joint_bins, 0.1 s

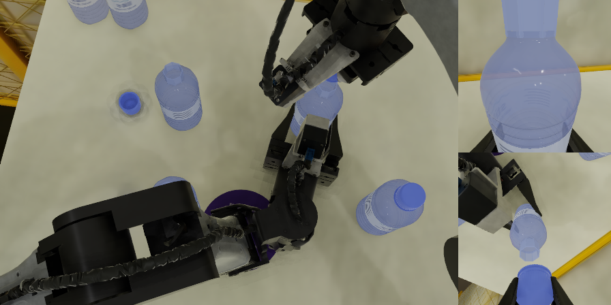R joints 28 123 131 -94 0 -107, 367 -113 200, 5 4 -100, 71 70 6, 30. L joints -64 147 72 74 -55 0, 356 -111 57, 99 -16 -1, -16 -99 0, 58. Camera 92 -22 701, 29 4 -96, 13 -99 0

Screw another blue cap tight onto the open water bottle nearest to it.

129 130 127 129 128 128 0 128 128 128 128 128 128 48
